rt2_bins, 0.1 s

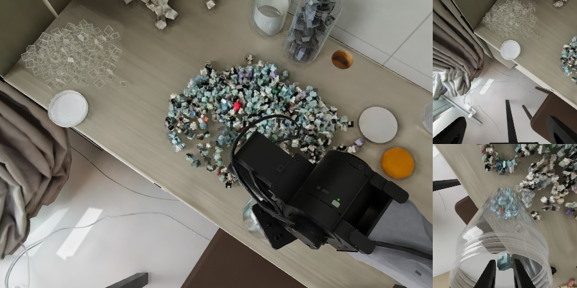R 180 -102 187, 0 0 -100, 44 -90 0, 21. L 280 352 295, 46 -2 -89, 0 -100 3, 92. Camera 152 3 760, 25 0 -97, -4 -100 -1

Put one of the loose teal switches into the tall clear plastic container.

0 128 128 128 128 128 128 176 128 128 128 128 128 128 0
